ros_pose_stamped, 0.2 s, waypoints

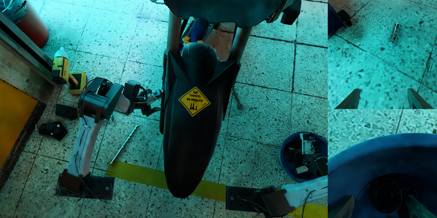R 225 -575 55, 55 10 -83, 14 -99 -3, 75. L 404 87 81, 27 -68 -68, -93 -38 2, 70. Camera 57 -8 1165, 28 5 -96, 7 -100 -3
right_pose: {position: {x: 0.2250, y: -0.5754, z: 0.0547}, orientation: {x: -0.954, y: -0.062, z: -0.292, w: 0.034}}
right_gripper: {position: 0.0753}
left_pose: {position: {x: 0.4036, y: 0.0869, z: 0.0807}, orientation: {x: 0.762, y: -0.509, z: 0.328, w: 0.230}}
left_gripper: {position: 0.0699}

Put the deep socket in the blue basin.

right_pose: {position: {x: 0.2315, y: -0.5891, z: 0.1275}, orientation: {x: -0.954, y: -0.063, z: -0.292, w: 0.028}}
right_gripper: {position: 0.0763}
left_pose: {position: {x: 0.4031, y: 0.0869, z: 0.0801}, orientation: {x: 0.760, y: -0.511, z: 0.328, w: 0.232}}
